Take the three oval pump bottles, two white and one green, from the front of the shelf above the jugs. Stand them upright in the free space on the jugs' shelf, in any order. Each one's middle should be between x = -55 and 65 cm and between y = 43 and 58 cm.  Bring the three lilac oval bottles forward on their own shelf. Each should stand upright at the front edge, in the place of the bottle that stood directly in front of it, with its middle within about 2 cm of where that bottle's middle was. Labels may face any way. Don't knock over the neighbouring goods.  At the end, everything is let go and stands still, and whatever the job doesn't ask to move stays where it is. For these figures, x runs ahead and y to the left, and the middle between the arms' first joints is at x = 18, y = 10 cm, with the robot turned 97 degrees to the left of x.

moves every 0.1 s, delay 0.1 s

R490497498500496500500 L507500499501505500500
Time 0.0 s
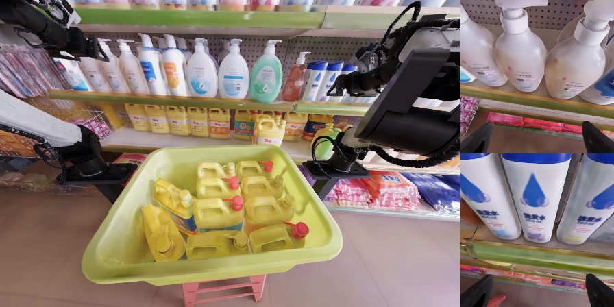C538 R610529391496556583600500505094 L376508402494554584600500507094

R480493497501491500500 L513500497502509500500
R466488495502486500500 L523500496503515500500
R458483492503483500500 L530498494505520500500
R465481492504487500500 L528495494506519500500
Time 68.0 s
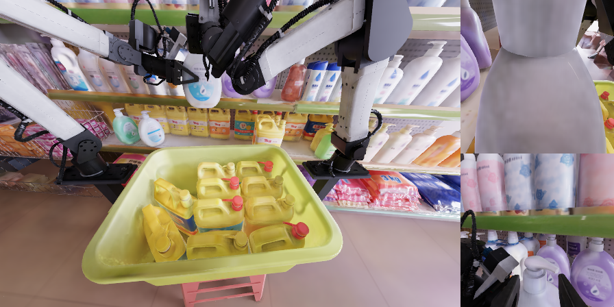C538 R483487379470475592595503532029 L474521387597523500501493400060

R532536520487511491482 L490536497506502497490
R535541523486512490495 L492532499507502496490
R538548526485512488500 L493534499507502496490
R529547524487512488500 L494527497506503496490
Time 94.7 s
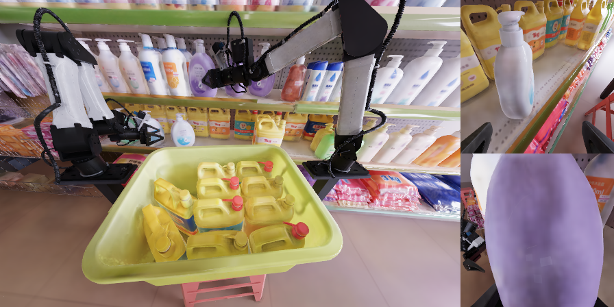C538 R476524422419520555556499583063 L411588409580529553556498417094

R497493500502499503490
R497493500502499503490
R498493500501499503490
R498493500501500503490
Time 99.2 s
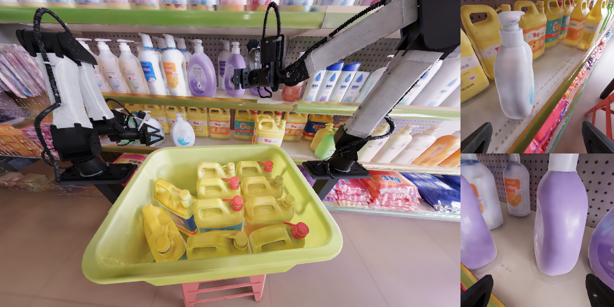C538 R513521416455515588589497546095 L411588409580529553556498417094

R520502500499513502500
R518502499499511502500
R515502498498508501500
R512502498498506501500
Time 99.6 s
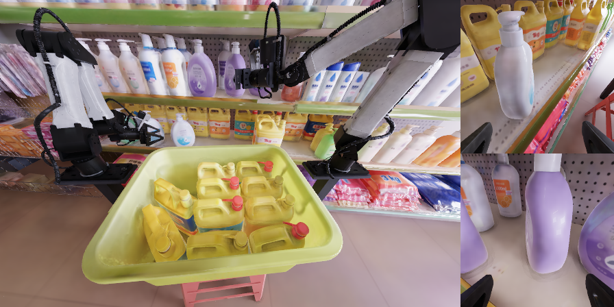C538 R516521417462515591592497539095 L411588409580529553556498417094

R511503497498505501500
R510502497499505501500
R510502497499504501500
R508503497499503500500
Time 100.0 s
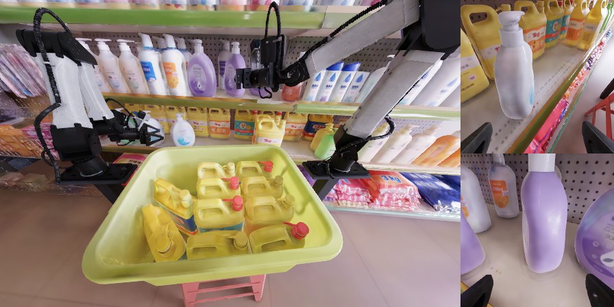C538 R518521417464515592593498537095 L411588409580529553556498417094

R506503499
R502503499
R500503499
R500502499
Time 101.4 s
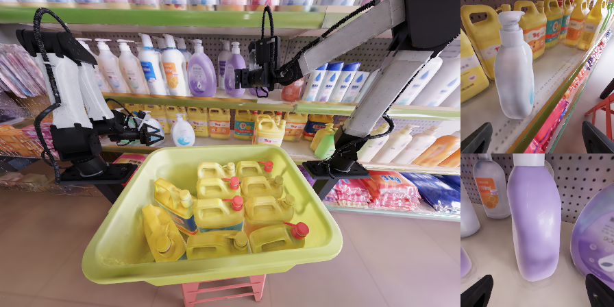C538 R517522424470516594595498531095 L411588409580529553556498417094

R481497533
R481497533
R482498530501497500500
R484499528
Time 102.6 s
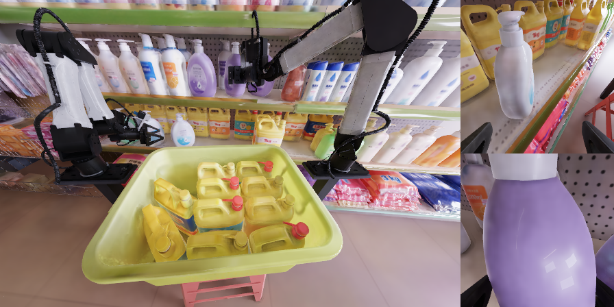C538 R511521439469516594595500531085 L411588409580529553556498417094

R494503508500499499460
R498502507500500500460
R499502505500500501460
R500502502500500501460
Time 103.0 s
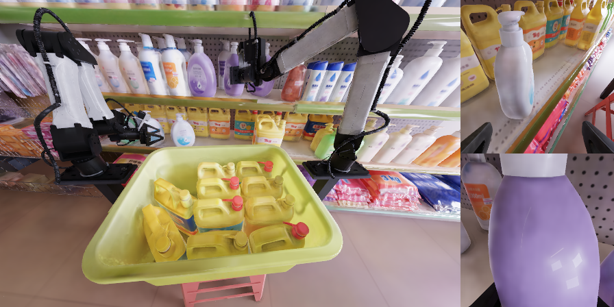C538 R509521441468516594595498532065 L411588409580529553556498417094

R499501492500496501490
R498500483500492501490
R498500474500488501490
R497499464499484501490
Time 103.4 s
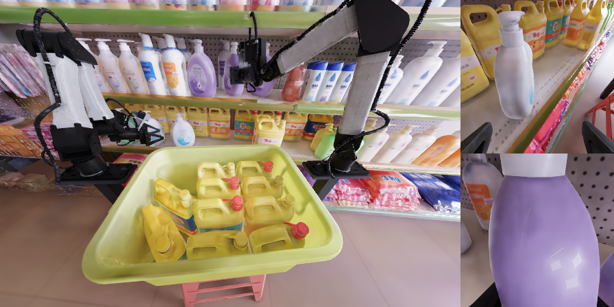C538 R509521441466515593594498534065 L411588409580529553556498417094

R497499460498483500490
R496499459498482499490
R495499462498482500490
R494499464498481500490
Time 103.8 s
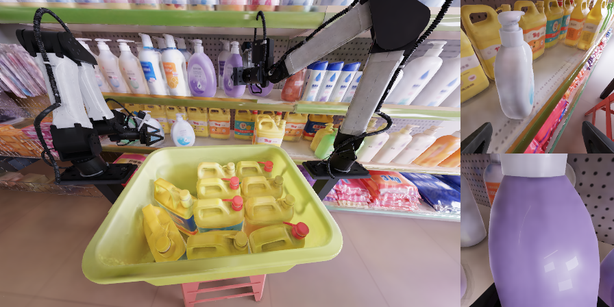C538 R510522435456515588589498545065 L411588409580529553556498417094

R494499466498480500490
R494499467499479500490
R495499467499478500490
R494499467499478501490
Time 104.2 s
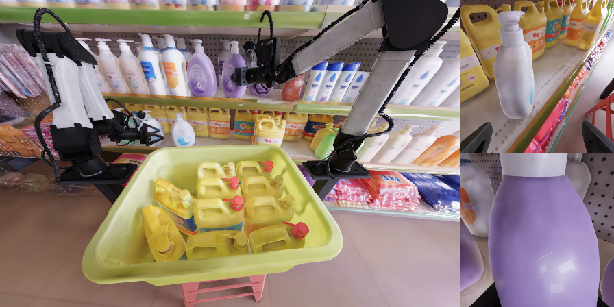C538 R510522431446516582583498555065 L411588409580529553556498417094

R494499466499478501490
R494499466498478501490
R494499468498482501490
R494499468498482501490
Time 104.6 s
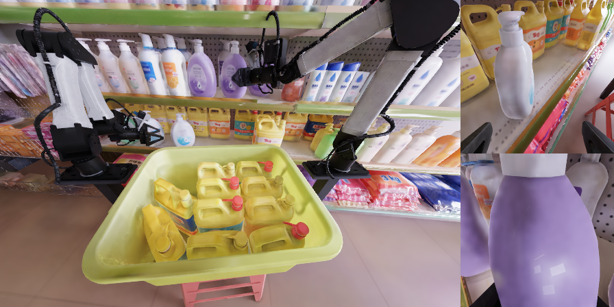C538 R510522428433515573573498568065 L411588409580529553556498417094

R494499467498481501490
R494499467498482501490
R494499466498481501490
R494499465498481501490
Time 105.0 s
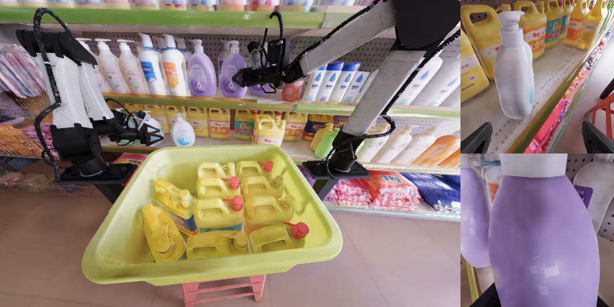C538 R510522426427516566567498574065 L411588409580529553556498417094

R494499466498483501490
R494499468498486501490
R494499471498489501490
R495499472498490501490
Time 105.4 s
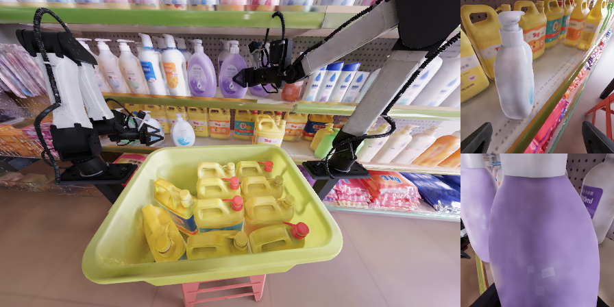C538 R510522425422515561561498579065 L411588409580529553556498417094

R495499472498490501490
R494499475497491501490
R494499483498494501490
R495499490498497501490
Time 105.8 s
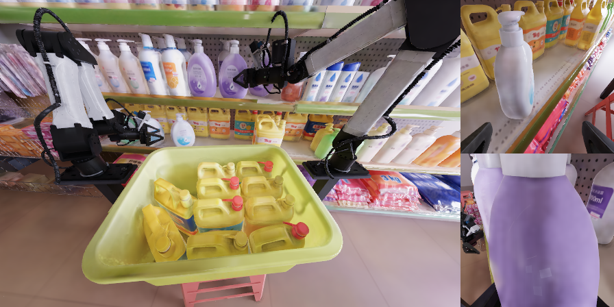C538 R510522420419516556557498582065 L411588409580529553556498417094

R496499495
R497499495
R497499496
R497499496
R497498496
R497499496
R497499496
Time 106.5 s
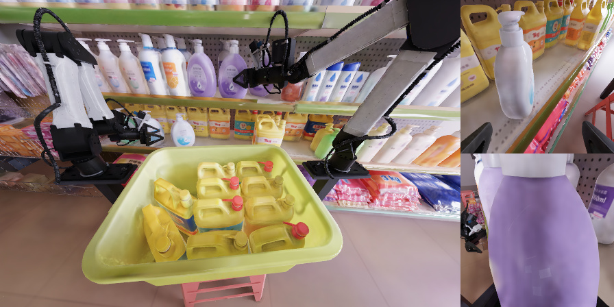C538 R510522419418516555556498583064 L411588409580529553556498417094

R497499496
R497499496
R497499496
R497499496
R500499501
R504499506
R503499506499498501531
R503499505499498501531
R503499506499499500526
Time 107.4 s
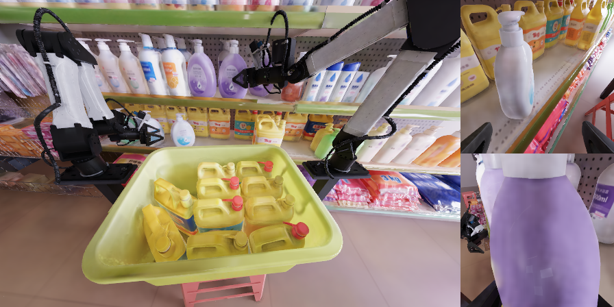C538 R509521417416516552553501585081 L411588409580529553556498417094

R510499516503505498500
R510499517504505497500
R510499517505505497500
R510499517505505497500
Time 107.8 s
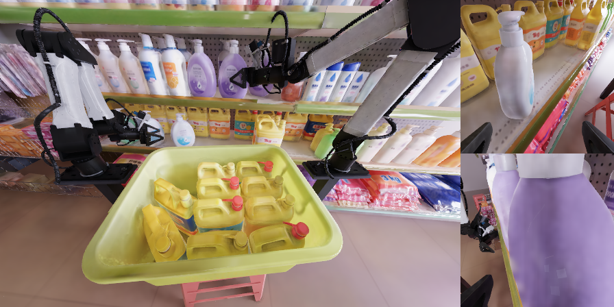C538 R508521416414516549550505586095 L411588409580529553556498417094

R508499516505505497500
R507499514504505498500
R517495507504505499500
R526492499503505500500
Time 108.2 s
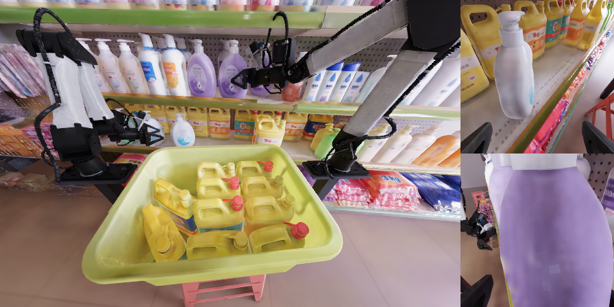C538 R509522417415517549550503586095 L411588409580529553556498417094

R536491490502504500500
R542492482502503500500
R542497480
R541503479
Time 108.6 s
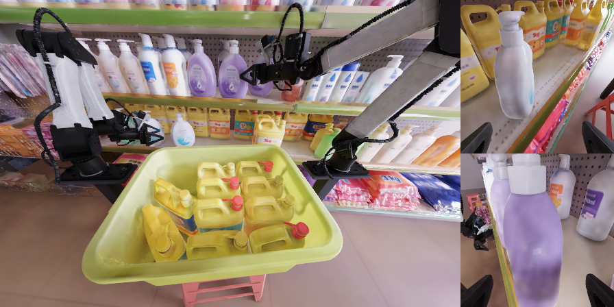C538 R520517415417514553554500584095 L411588409580529553556498417094

R533508484497507498460
R525511488496513498460
R519513495496520498460
R516515500495526498460
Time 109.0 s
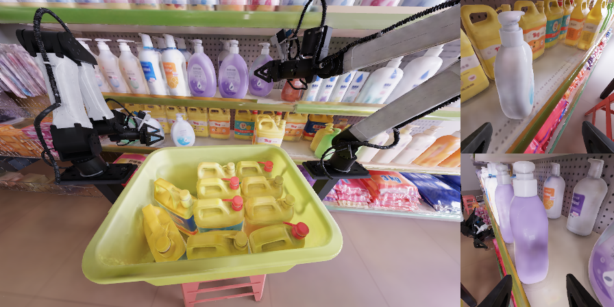C538 R530514410419513557557499582055 L411588409580529553556498417094

R518515505495530498460
R521513508496533499474
R523514513496535499492
R522515516497536500500
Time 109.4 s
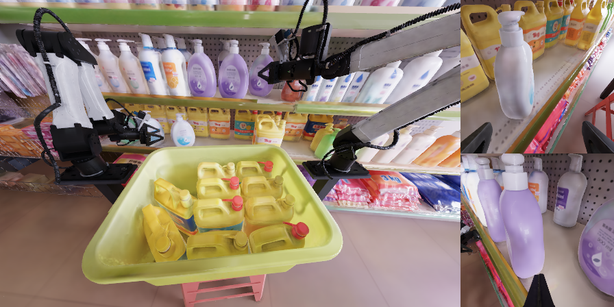C538 R531515408433516573573498568000 L411588409580529553556498417094

R519517520497533500500
R514517521497529500500
R512510520499525502500
R509499516501521505500
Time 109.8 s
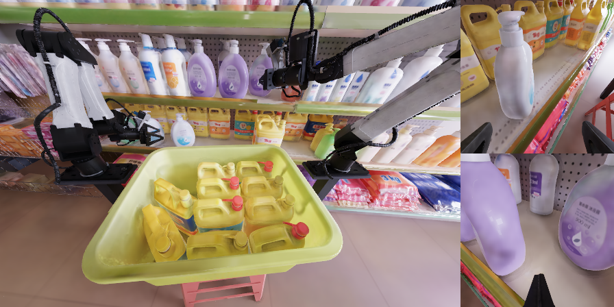C538 R534523411455522586588495547000 L411588409580529553556498417094

R506492512503516506500
R504491510503514507500
R502492510503514507500
R501494510503514507500
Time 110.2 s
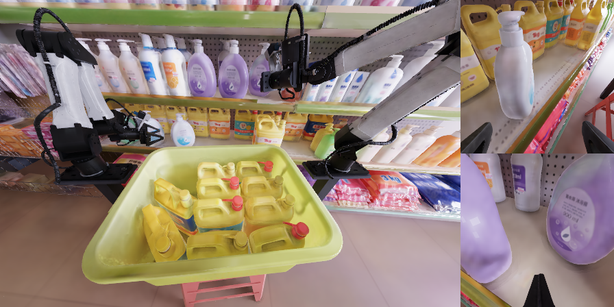C538 R535524414465523591593494537000 L411588409580529553556498417094

R501494508503512506500
R502492506503509506500
R502490504503507507500
R500490503503506507500
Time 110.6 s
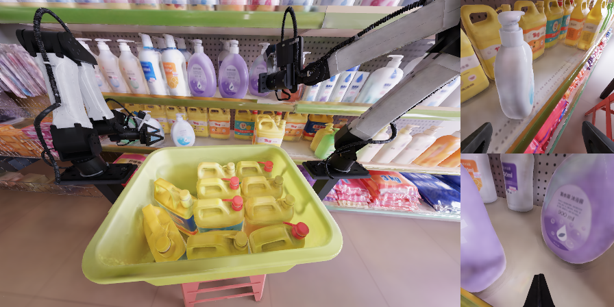C538 R535525416472523593595494530000 L411588409580529553556498417094

R500491503503505506500
R499492502502504506500
R500493502502503505500
R500495501501502504500
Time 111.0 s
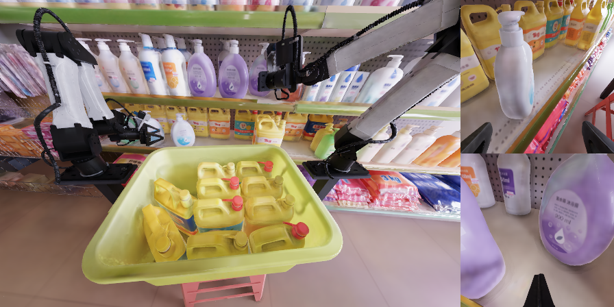C538 R535524417474521594596496527000 L411588409580529553556498417094

hold
hold
hold
hold
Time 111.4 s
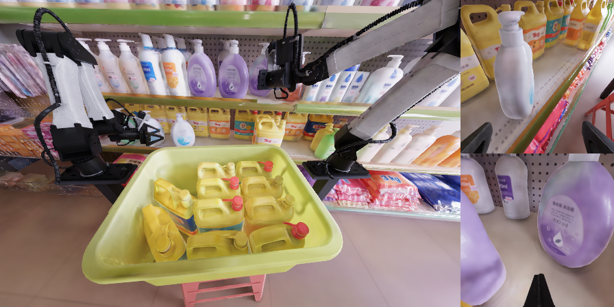C538 R535523417476519595597499525000 L411588409580529553556498417094

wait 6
R497502513
R496502527
R494501540
R495498546
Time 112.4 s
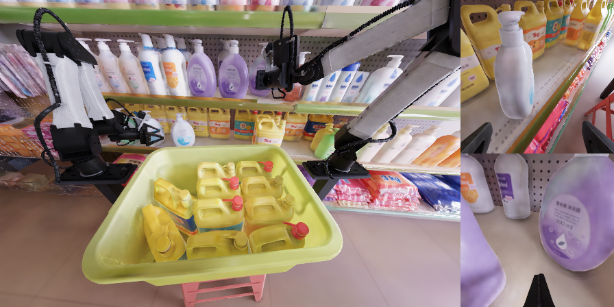C538 R534524421476520595597499525000 L411588409580529553556498417094

R493496543
R492495541502497500500
R492495541502496500500
R495496539502498500500
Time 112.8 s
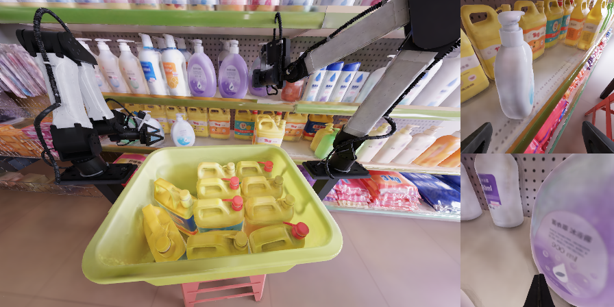C538 R533524434478521595598499522000 L411588409580529553556498417094

R498496537502500500500
R501497528502504500500
R504497522502507499500
R511498518502512499500
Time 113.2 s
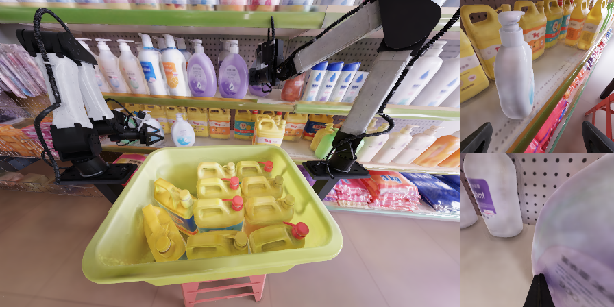C538 R530524445478521595597500523000 L411588409580529553556498417094

R516498516501515499500
R519499515501518499500
R520501513500519499500
R521504512499520498500
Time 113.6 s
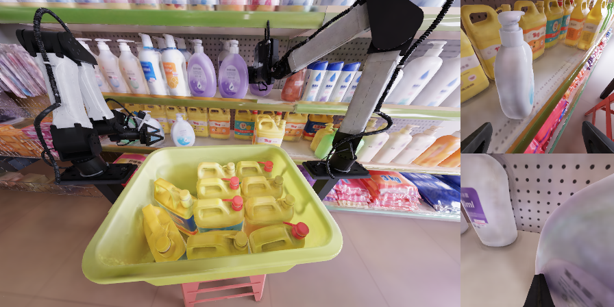C538 R530522450486518597599500514000 L411588409580529553556498417094

R522506512499521498500
R521508512498520497500
R521509512498520497500
R520510510497518497500
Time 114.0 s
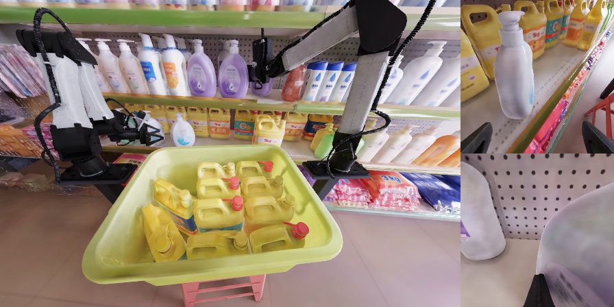C538 R532521453498517599600501501000 L411588409580529553556498417094

R519510507497515497500
R518511504497512496500
R517511502497509496500
R515511501497508496500
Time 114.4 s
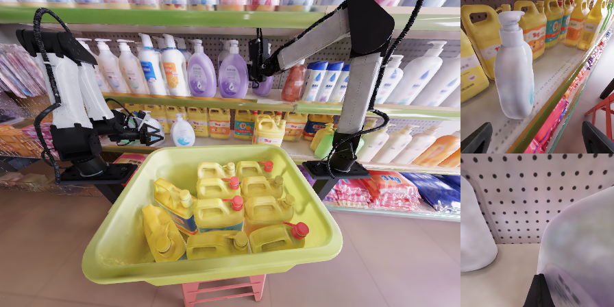C538 R533521455508517598600502492000 L411588409580529553556498417094

R515511501497507496500
R512510499497505495500
R510510498497503495500
R506508491497498495500
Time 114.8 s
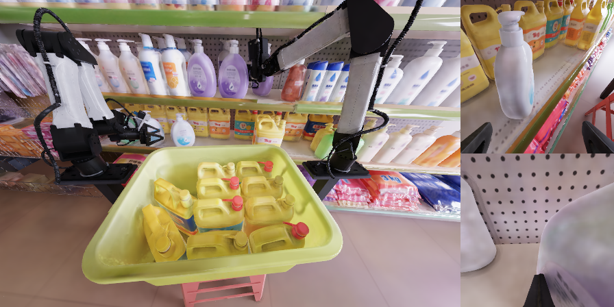C538 R534521455509517598599502490000 L411588409580529553556498417094

R503506485497493495500
R508505475498489496500
R511498467500485497500
R515490460502487499500
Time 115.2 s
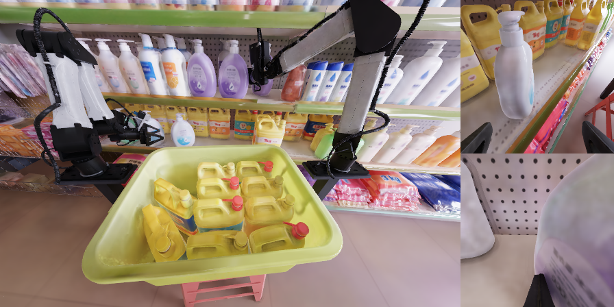C538 R535525451505520598600498495000 L411588409580529553556498417094

R516485458504489501500
R512486466504493502500
R512491468504498501500
R510494470503502501500
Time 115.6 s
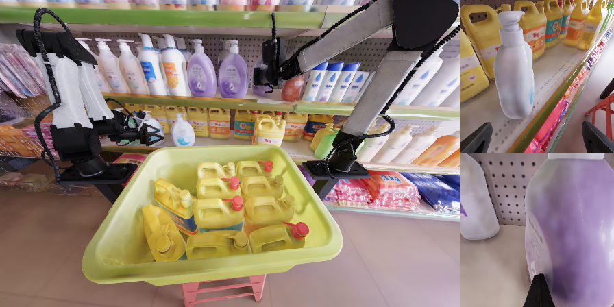C538 R540523440498519598600498503000 L411588409580529553556498417094

R512498469503504500500
R514496473503505501500
R514497482502505501500
R513497485502505501540
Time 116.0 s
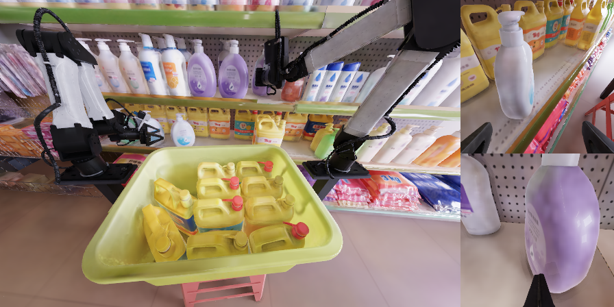C538 R541522433499517598600497501000 L411588409580529553556498417094

R512500485501504501540
R511501483500504500540
R511501484500503501540
R512502485500503500540
